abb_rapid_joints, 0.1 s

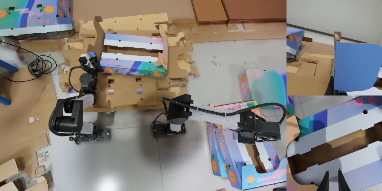R joints -108 77 78 -59 -3 1, -93 -552 243, -11 -52 -84, -96 29 -5, 14. L joints -8 84 24 68 -1 -14, 406 178 244, 98 -11 15, -14 -96 25, 3. Camera -151 -29 1017, 36 -6 -93, -8 -100 3
T_ROB_R: MoveAbsJ [-107.9,77.3,77.7,-58.6,-2.7,0.8], vmax, fine, tool0;
T_ROB_R: g_MoveTo 13.5;
T_ROB_L: MoveAbsJ [-8.1,84.3,24.1,68.3,-1.5,-14.1], vmax, fine, tool0;
T_ROB_L: g_MoveTo 3.0;

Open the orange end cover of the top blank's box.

T_ROB_R: MoveAbsJ [-109.4,82.3,86.9,-67.1,-17.4,-1.7], vmax, fine, tool0;
T_ROB_R: g_MoveTo 35.7;
T_ROB_L: MoveAbsJ [-8.0,83.8,24.3,67.4,-2.0,-14.0], vmax, fine, tool0;
T_ROB_L: g_MoveTo 0.0;
